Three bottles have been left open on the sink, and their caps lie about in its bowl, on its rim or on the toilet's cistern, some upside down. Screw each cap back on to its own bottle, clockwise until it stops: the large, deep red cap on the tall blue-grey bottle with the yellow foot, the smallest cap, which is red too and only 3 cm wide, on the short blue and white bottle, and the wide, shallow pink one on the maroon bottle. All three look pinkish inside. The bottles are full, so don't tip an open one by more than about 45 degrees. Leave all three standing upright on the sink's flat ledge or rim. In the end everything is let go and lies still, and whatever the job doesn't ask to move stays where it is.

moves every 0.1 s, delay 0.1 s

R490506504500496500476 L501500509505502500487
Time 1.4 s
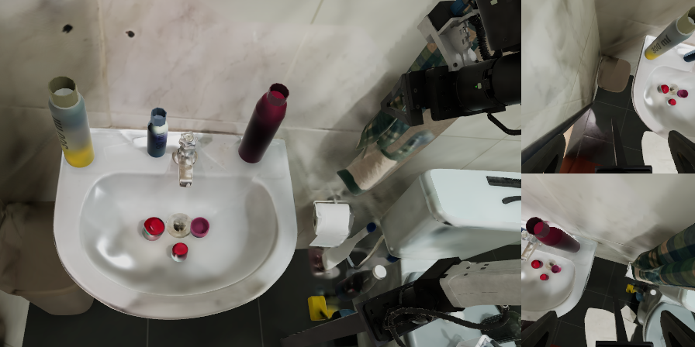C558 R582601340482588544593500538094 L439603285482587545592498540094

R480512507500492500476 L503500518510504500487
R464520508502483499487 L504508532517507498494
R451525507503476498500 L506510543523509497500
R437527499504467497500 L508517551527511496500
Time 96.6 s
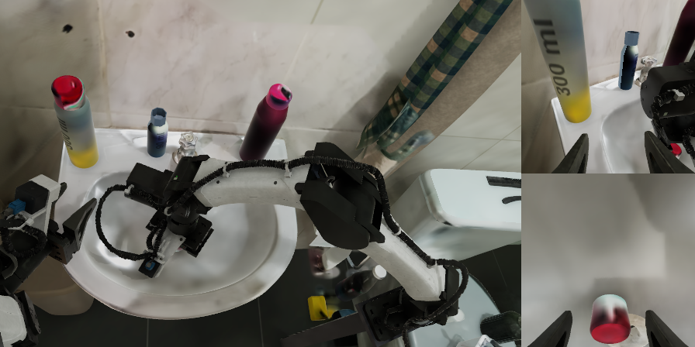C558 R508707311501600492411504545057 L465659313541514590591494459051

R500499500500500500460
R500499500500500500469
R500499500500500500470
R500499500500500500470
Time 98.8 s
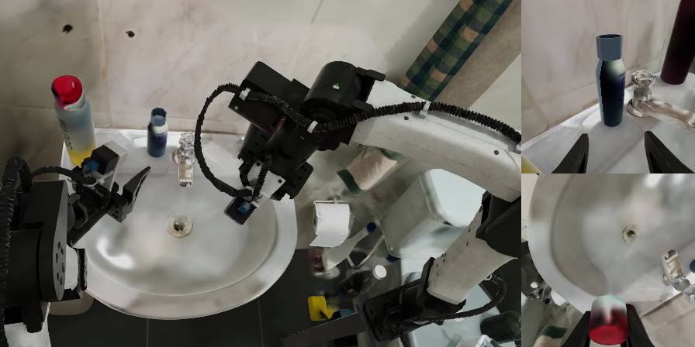C558 R535642318485599500416487553030 L484663333550509586587500450051

R534434507496511513490 L503508506
R525443505496510512490 L503508505
R519450503496509512490 L504509505
R510468496496505508490 L503508504
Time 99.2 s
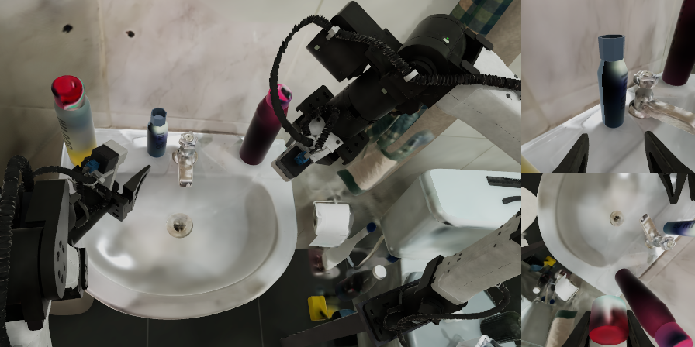C558 R545623325473596504427477564030 L484664334549509587587500451051

R505482491496502506490 L502504502
R500490489496500504490
R499491490497500504490
R498491491497500504490
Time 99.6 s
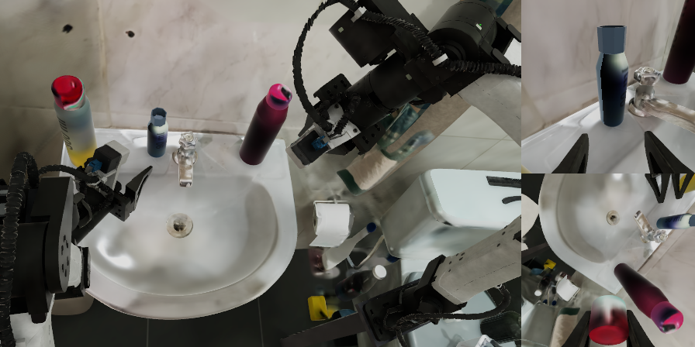C558 R548619326471596504429476566030 L484665335549510587587498451051

R498491491498500504490
R498491493498500504490
R498491495499500504490
R499494497
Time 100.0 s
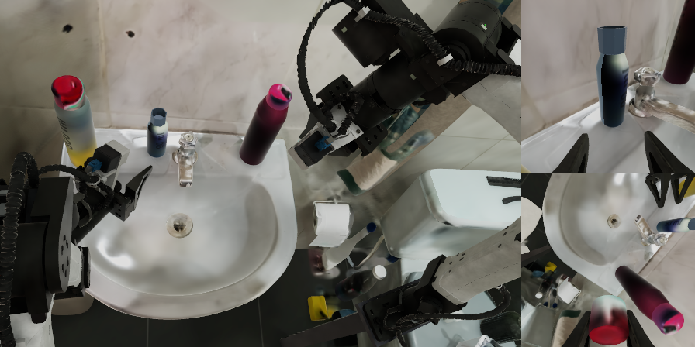C558 R548617324469595502429476566031 L484665335549510587587498451051

R499498498
hold
hold
R500502501
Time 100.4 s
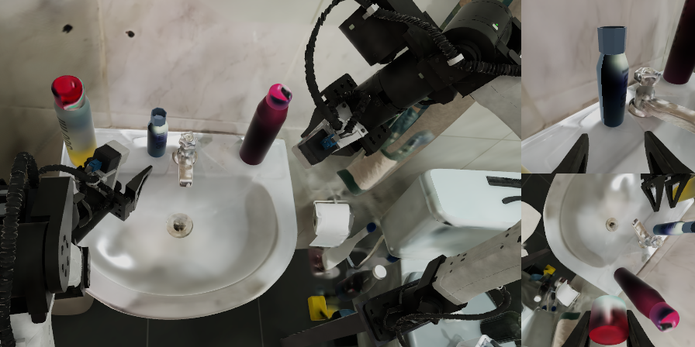C558 R548616324467594501430474567031 L484665335549510587587498451051

R500502501
R500502501
hold
R499502501
hold
hold
hold
R500502501
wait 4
L502505504498500500500
L503510507496500500500
L507513515495499500500
L510518521494499500500
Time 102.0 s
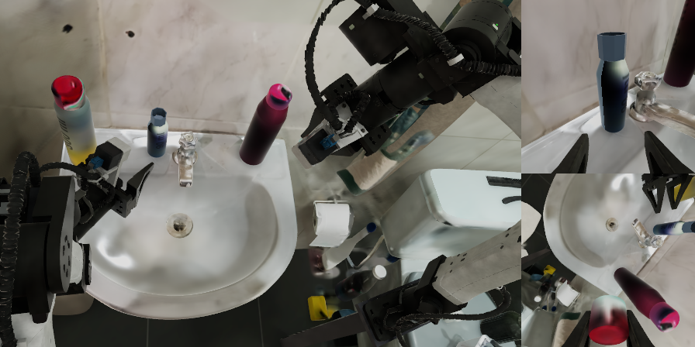C558 R548616324467594501430474567031 L485664337550508586587500450051

L513521525493498499500
L513521526493498499500
L510518521494498499500
L507514516495498499500
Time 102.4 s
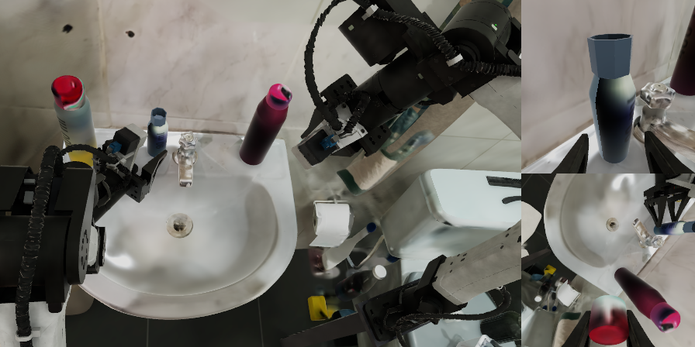C558 R548616323467594501430475567031 L491665345551508586586501449051

L502512509496498499500
L500510505497498499500
L499511502496498499500
L499511501496499499500
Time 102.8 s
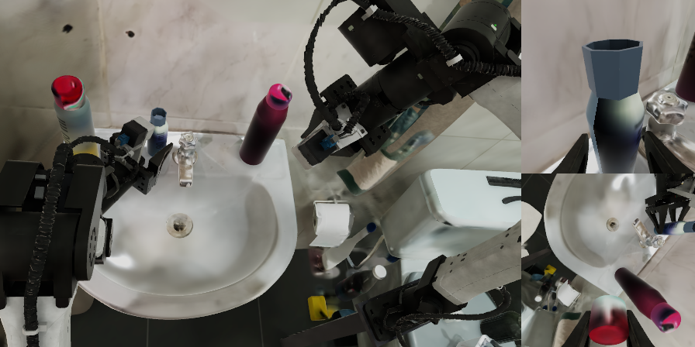C558 R548616323467594501430475567031 L492665348550507586586501449051

L499511501496499499500
L499511501496499499500
L499511500496499499500
L499512500496499499500
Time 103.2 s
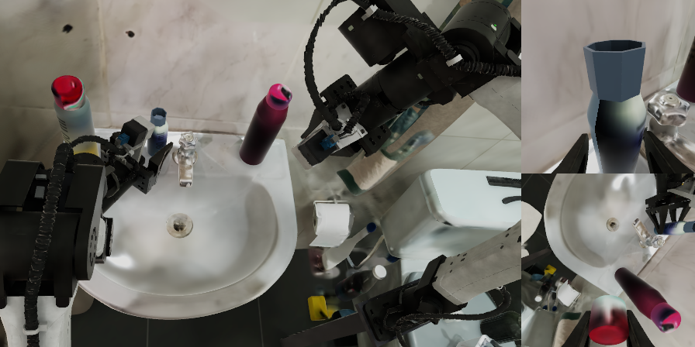C558 R548616323467594501430475567031 L492665349550507586586501449051

L499510500496499500500
L500507500497499500500
L500503500
hold
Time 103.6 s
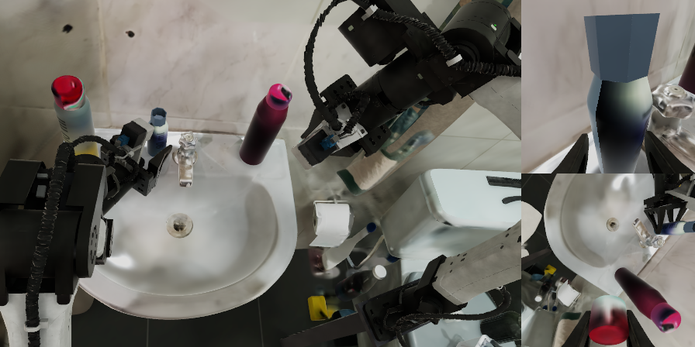C558 R548616323467594501430475567031 L492667349550509586587499450051

hold
hold
hold
hold
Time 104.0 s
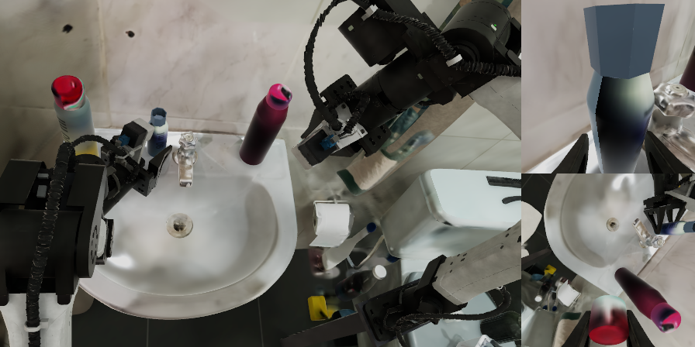C558 R548616323467594501430475567031 L492668349549510586587499451051

L500499500500500500460
L500499500500500500460
L500499500500500500465
L500499500500500500465
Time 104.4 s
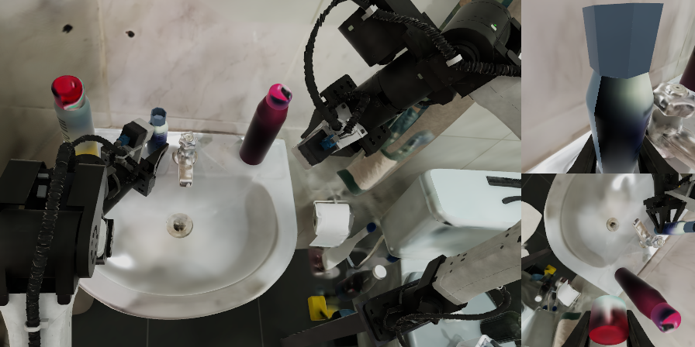C558 R548616323467594501430475567031 L492668349549510586587499451035

L500499500500500500465
L499496497
L498493494
L498487492499500500490
L499482490
L497472485498497502490
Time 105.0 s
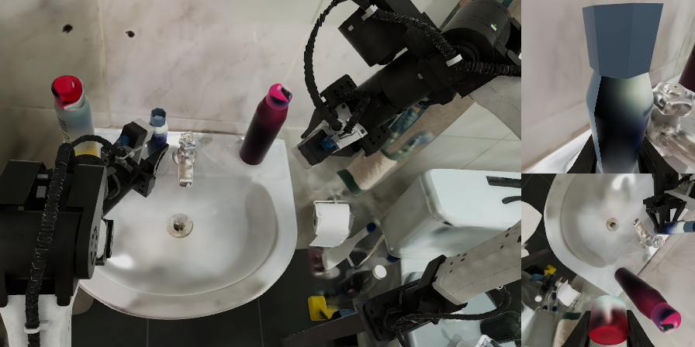C558 R548616323467594501430475567031 L492668348549511586587498451035

L494462483499494504490
L494454474500489508490
L496453467500485512490
L505461461500484516490
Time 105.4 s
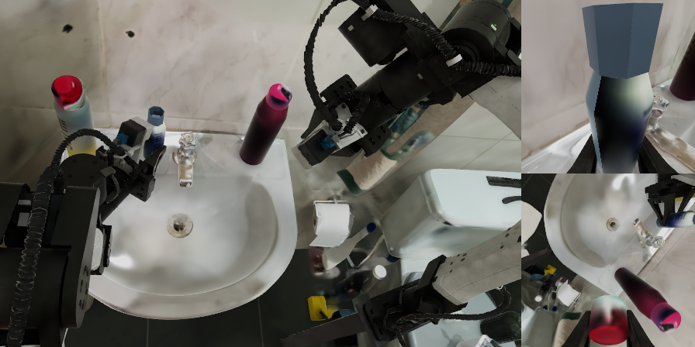C558 R548616323467594501430475567031 L491659341543518589590498457035

L511469460499484518490
L522468474503485517490
L529464486506487516490
L536472497508489513490
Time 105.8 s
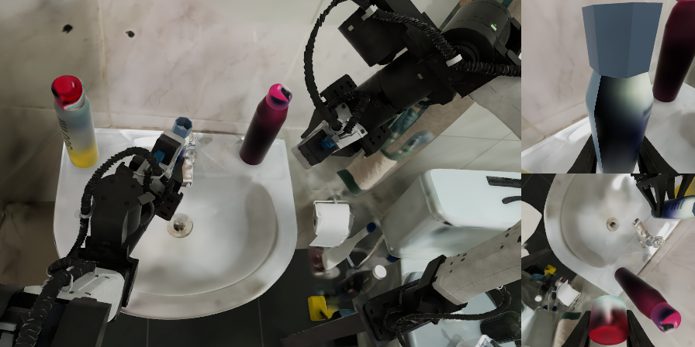C558 R548616324467594501430475567031 L501647330531522592593511466035

L539479504508489511490
L542480508511490508490
L543483508512490506490
L541494502511491505490
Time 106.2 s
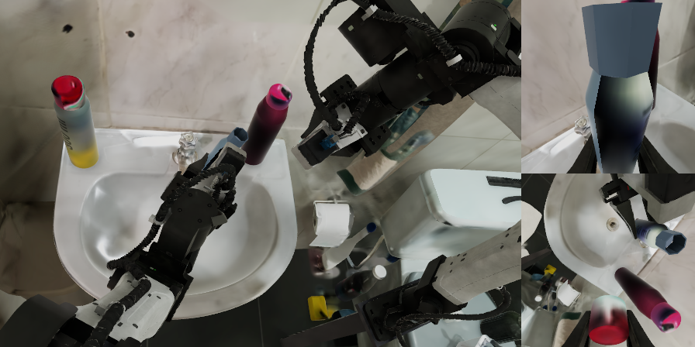C558 R548616324467594501430475567031 L519645328526523594592523468035

L540496499511491503490
L534496497511493502490
L529496496510494501490
L514488501510494499490
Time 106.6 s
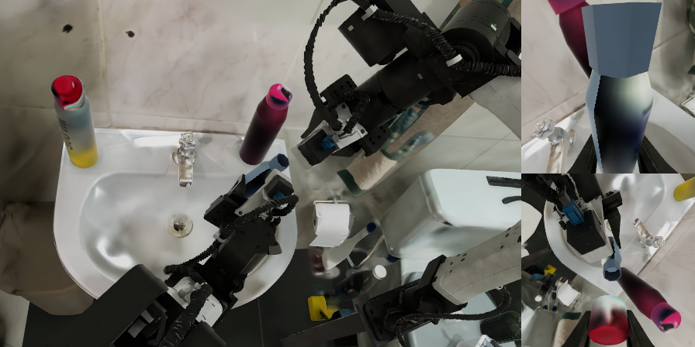C558 R548616324467594501430475567031 L535653324523524594590532470035

L504482506510495497490
L497476509510495495490
L498476509509496495490
L499478508508497495490
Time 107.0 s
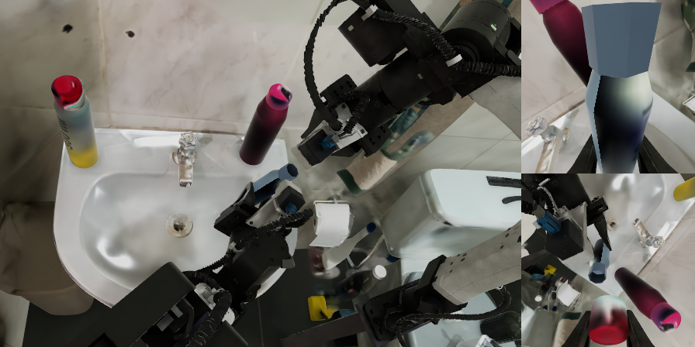C558 R548616324467594501430475567031 L538655322520523595590534472035

L499480508508498496490
L500482507507499496490
L500488504505499497490
L499493503503499498490
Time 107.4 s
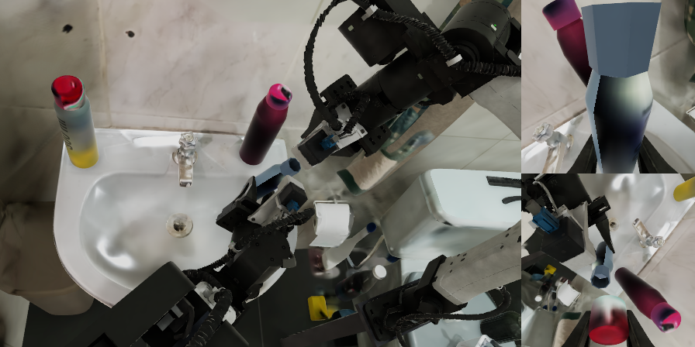C558 R548616324467594501430475567031 L538651324520517596591533475035

L498498502
hold
hold
hold
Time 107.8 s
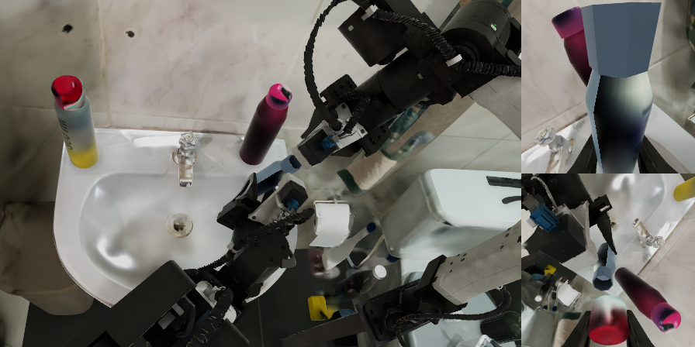C558 R548616324467594501430475567031 L538649324519515597592532477035

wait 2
R497510498
R495521497501499500490
R494521498
R491514499504499503490
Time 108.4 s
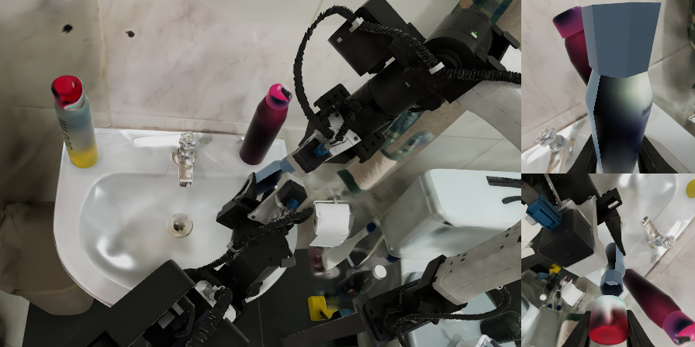C558 R549623323472596498429480567031 L538649324519515597592532477035

R488506502505500506490
R491507501504501505490 L501498499
R494504499503501504490 L501495500
R496501501503502504490 L501494500
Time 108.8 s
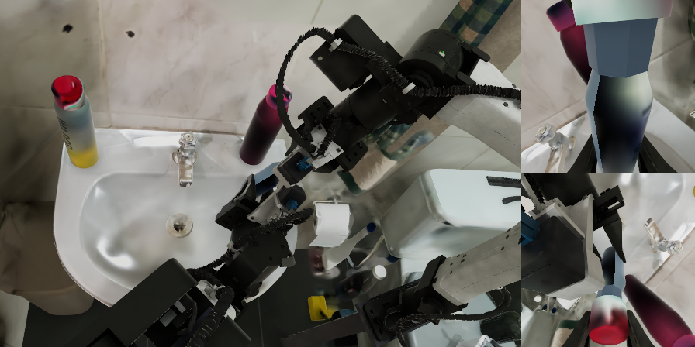C558 R545629323471596500428478565031 L538651324519517597591534477035

R497501501502503504490 L501495500
R498499501502503503490 L501494500
R498500500501503503490 L501493500
R498500500500503502490 L502492500
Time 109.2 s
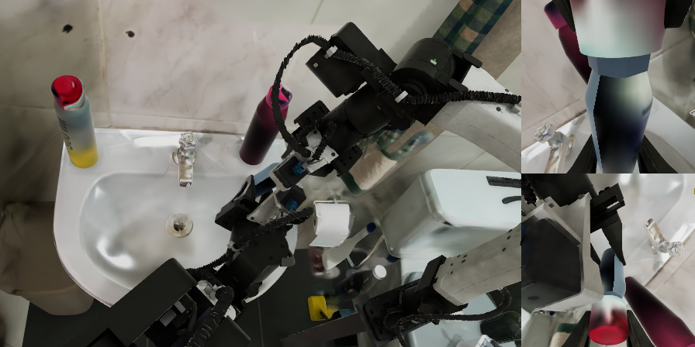C558 R545631323470595500428477565031 L537652324518517597591534476035

R500500503500503502490 L502493500
R501500505500503502490 L502492500
R501500504499504502490 L502492499
R501500503499506502490 L502492500
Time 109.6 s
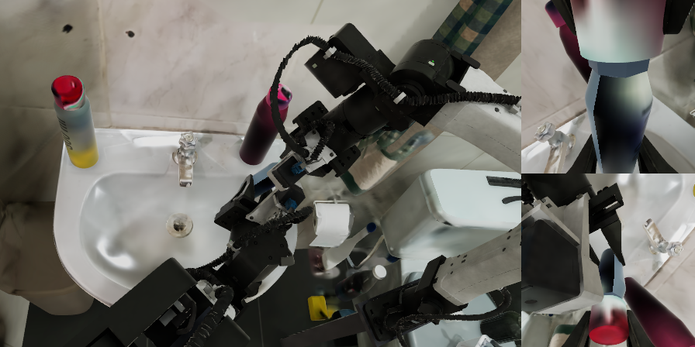C558 R544631323469595501428476566031 L537652325518518597591534477035

R501500502496515502490 L502493500
R501500502493523502490 L501493500
R501499502489535502490 L501492500
R501499502485545502490 L501492500
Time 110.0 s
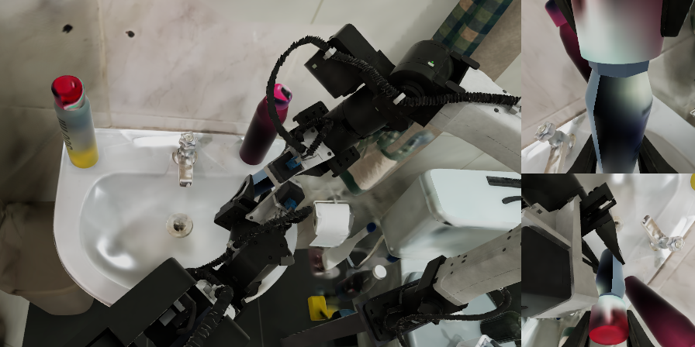C558 R544631323469595501437479574031 L537652325518518597591534477035

R501498502482556502490 L501493500
R502499503480563502490 L501494500
R502499503478567501490 L501496500
R502500504478570501490 L501497500
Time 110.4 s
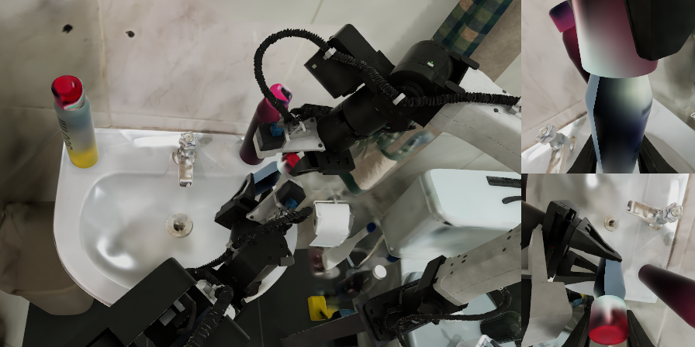C558 R544632323469595500480493598031 L537651325518516597591534477035

R502500504478571501490 L500498499
R502500504477572501490
R502500504477572501490
R502500504477573501490
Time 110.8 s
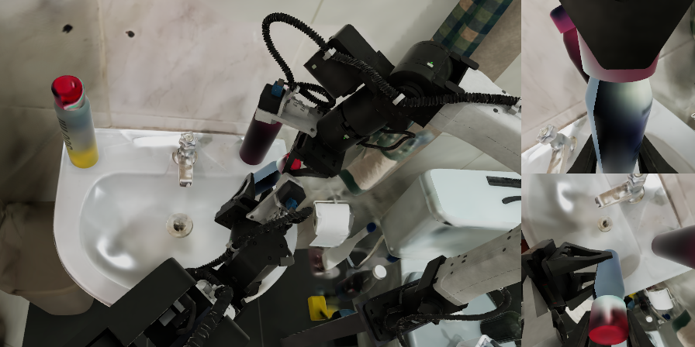C558 R544632323469595500542514590031 L537650325518516597591534477035

R502499504477573501490
R502500504477574501490
R501502505477576500490 L500498500
R500500500500500500490 L498498501
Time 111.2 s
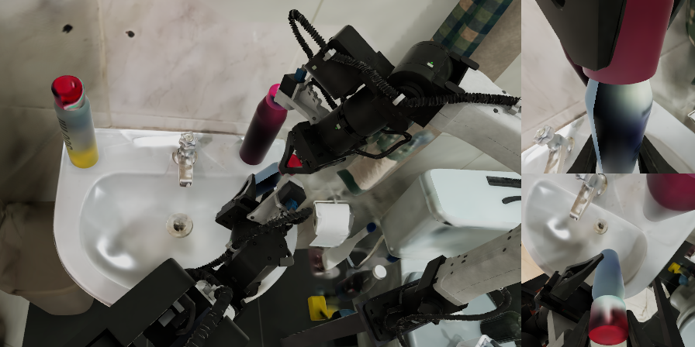C558 R545632323470595498584527547030 L538651324521517596591533474036

R500500500500500500490 L495496502501496501490
R500500500501496500490 L494496502501496501490
L498497502
L498497502
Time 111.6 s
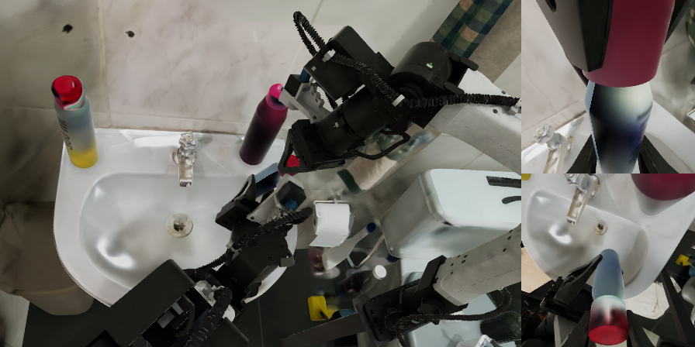C558 R544632323469595498586529541031 L538651324520517597591533476035

L499497502
R502500501498506499490 L499498502
R502500501497512499490 L499498502
R503500500495517499490 L500498501
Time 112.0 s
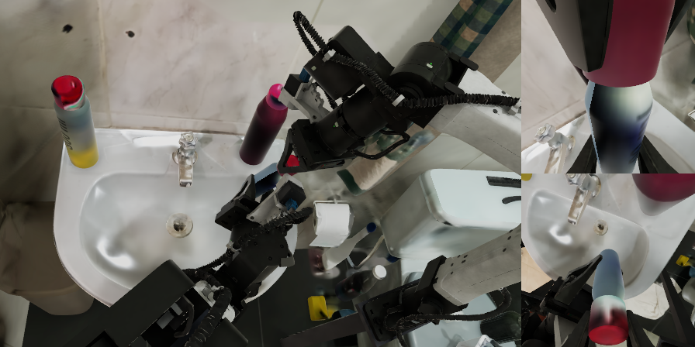C558 R544632323469595498586529541031 L537651324519517597591533476035

R503499501494521498490 L500498501
R500500500500500500490 L500498501
L500498502
L500498502
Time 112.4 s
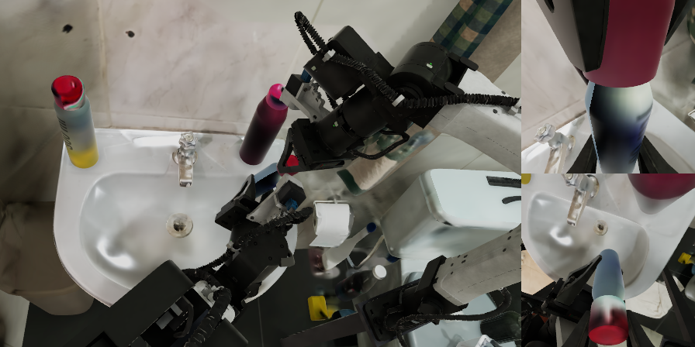C558 R544632323469595498587529539031 L537651324519517597591533476035

L501498501
L501498501
L501498501
R501500500500501499517 L501498501
R501500500500501499517 L502498501
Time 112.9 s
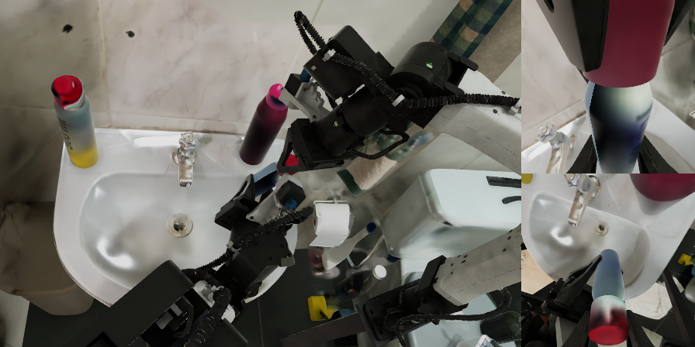C558 R544632323469595498587529539031 L537651324518517597591533477035

R501500500500501499515 L502499501
R500500497 L503504500
R501500496 L503506499499502502490
R501500496 L502506499498502502490
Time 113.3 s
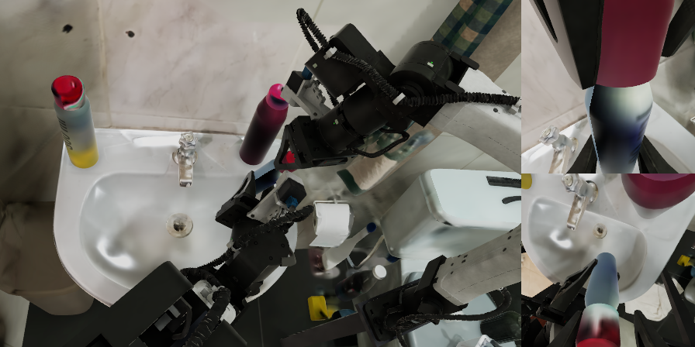C558 R544632324469595500588529538046 L537648325518515597592532479035

R501501496 L502507499498502502490
R501501496 L502506499498502502490
R501501496 L503507498498502502490
R501500496 L503506499499502502490
R501500496 L502506499
R501501497 L501506499
R501501497 L501506499
R501500497 L501506499
R504498497497500498500 L501506499
R505496497496500498500 L500506499
R508487497495499498500 L500506499
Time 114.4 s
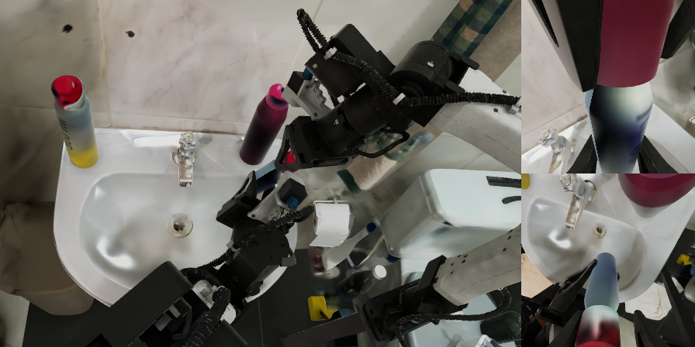C558 R545632324470595500588528538046 L538648325519514597592532478035

R509480499495499498500 L499508499
R509471502497499500500 L496511498496500502490
R509466503500499502500 L493516497494500504490
R506470506502499504516 L490518495492503504490
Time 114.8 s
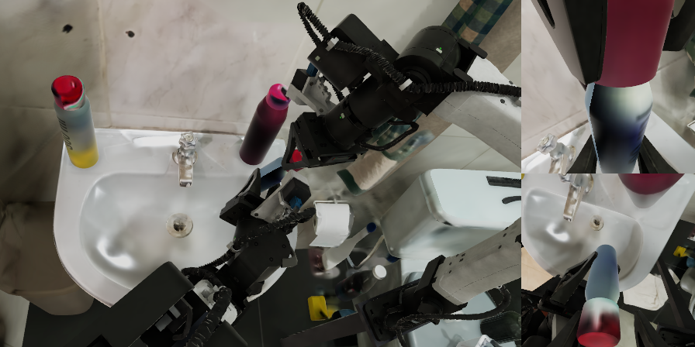C558 R547627322474596496589526537046 L539646325521511597592531477035

R502476509504500505516 L488518494491506503490
R500484509504500505508 L475515492489510501490
R498487510504500506500 L464513488487513499490
R497487511504500506500 L450507487489513496490
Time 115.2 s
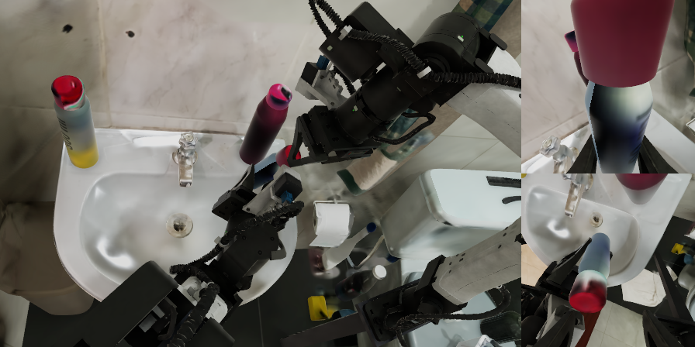C558 R549623321475597495589525537062 L534644326525512596592529473035

R496487511505500506500 L446503486492514494490
R496487511505500507500 L447517487491514493490
R495487511505500507500 L450529489489515493490
R495487510504499506500 L458526500492517491490
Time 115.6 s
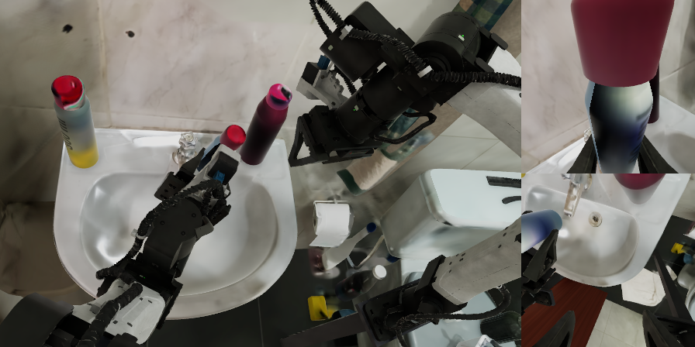C558 R549623322475597495589525537062 L512640327530511595592523468035

R495488507504499506500 L464516511497518489490
R496492504503499504500 L474526521497521488490
R497497501501500503500 L481534528496524487490
R497497501 L490545526495524488490
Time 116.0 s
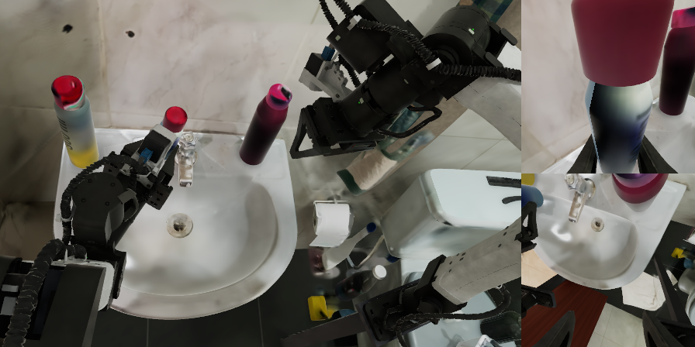C558 R549621324472596497589527538062 L495645335539508592591514460035

R498497500 L496551520494522489490
L504551509493518492490
L507548503493513494490
L508540495493509495490
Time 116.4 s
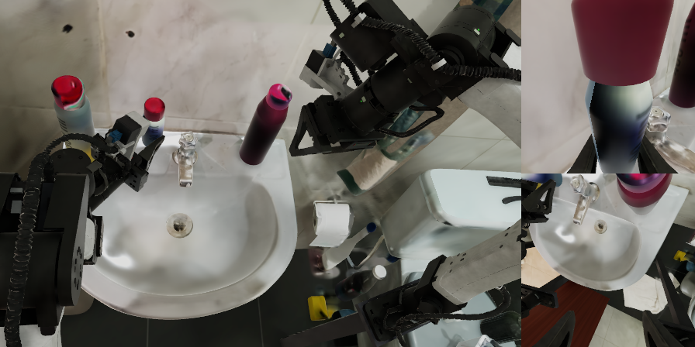C558 R548620324470595498588529538062 L490657346554504584584507446035

R501503500 L506536493493506496490
R501503500 L504533491492504497490
R501503500 L503531491491502497490
R501503499 L502528491490501497490
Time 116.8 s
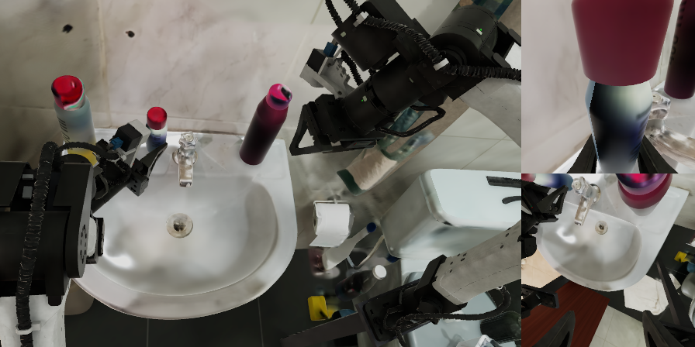C558 R548619324469595499588529538062 L492663346558502581581506442035

R501503499 L502526490489501497490
R501503499 L502525491489501497490
R501502500 L502526491489501497490
R500501500 L502526491489501498490
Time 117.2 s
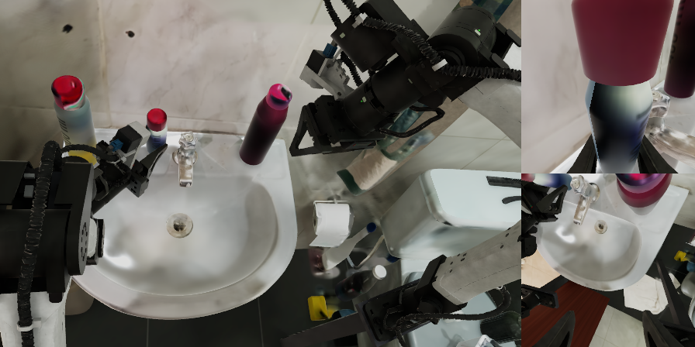C558 R548620324470595498588529538062 L492663346558502581581506442035

L502526491489501498490
L502524491489501498490
L502522491490501498490
L502517493492500498490
